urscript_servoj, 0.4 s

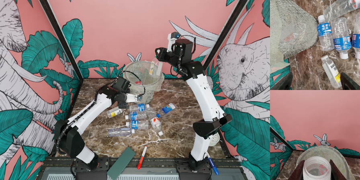R joints 25 109 137 -41 1 22, 490 -87 495, 90 38 -23, 29 -89 -36, 40. L joints -35 89 84 -51 0 64, 342 98 226, 46 -28 -84, -88 3 -48, 79. Camera -118 50 884, 64 0 -77, 1 -100 1
servoj([0.4405, 1.8999, 2.3893, -0.7095, 0.0222, 0.3882]) # right
rq_move(143) # right
servoj([-0.6170, 1.5603, 1.4575, -0.8939, -0.0058, 1.1237]) # left
rq_move(33) # left

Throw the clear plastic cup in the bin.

servoj([0.4318, 2.0070, 2.0503, 0.0309, -0.0012, 0.0720]) # right
rq_move(150) # right
servoj([-0.9335, 1.7499, 1.5352, -1.0093, 0.0118, 1.4254]) # left
rq_move(55) # left
